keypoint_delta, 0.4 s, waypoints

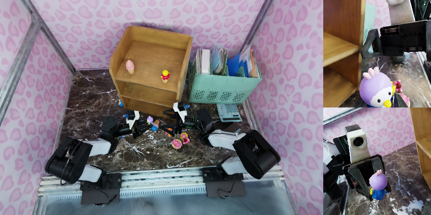R 4 767 346, -99 2 15, 15 34 93, 91. L -69 797 342, 96 3 27, 27 -16 -95, 31. Camera 972, -1 88 47, 100 1 0

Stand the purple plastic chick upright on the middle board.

R490501504507521512489501452 L500500500492505529508495471
